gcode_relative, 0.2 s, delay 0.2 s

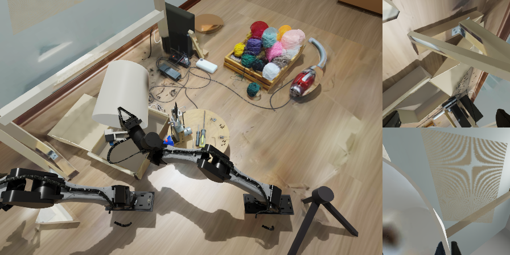R 291 320 423, 67 57 48, -21 -47 86, 8. L 22 727 293, 64 8 -77, 56 64 53, 93. Camera -169 21 1076, 51 2 -86, 2 -100 -1

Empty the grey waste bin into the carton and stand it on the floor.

T1 G91 G1 X-6.9 Y1.2 Z-9.4 A-2.2 B-3.9 C-1.3 S0.0
